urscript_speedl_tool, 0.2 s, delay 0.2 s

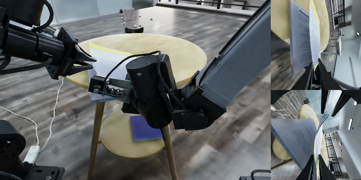R -23 248 445, -32 16 93, 28 -93 26, 15. L -123 190 452, 60 52 61, 58 -81 12, 18. Camera 290, -2 52 85, 100 3 0

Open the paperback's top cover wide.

speedl(in_tool([0.001, -0.004, -0.001, -0.01, 0.02, 0.01]), a=5) # right
rq_move(217) # right
speedl(in_tool([0.100, -0.134, 0.119, 0.07, 0.11, -0.40]), a=5) # left
rq_move(237) # left
